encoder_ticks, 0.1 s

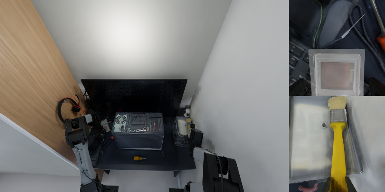R joints -11 87 26 16 6 -6, 336 -332 173, 67 -23 -71, -18 -97 15, 20. L joints 22 139 92 -34 17 78, 449 378 66, 24 -21 -95, -83 -55 -9, 92. Camera -44 -24 984, 70 4 -71, 4 -100 -2
1924,3037,2341,2226,2115,1978,20,2296,3634,3095,1660,2237,2936,92

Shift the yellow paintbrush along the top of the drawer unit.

1921,3036,2343,2222,2110,1978,8,2297,3634,3091,1659,2237,2938,92
